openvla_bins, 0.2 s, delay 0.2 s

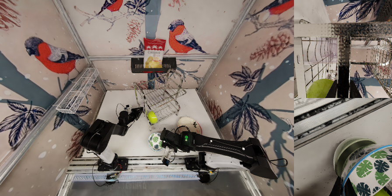R 122 328 629, -29 50 82, -88 -47 -3, 5. L -44 96 769, 69 -49 53, 7 -68 -73, 19. Camera 797, -1 -64 -77

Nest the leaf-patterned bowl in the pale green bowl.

128 131 132 129 130 128 0 128 128 128 128 128 128 15
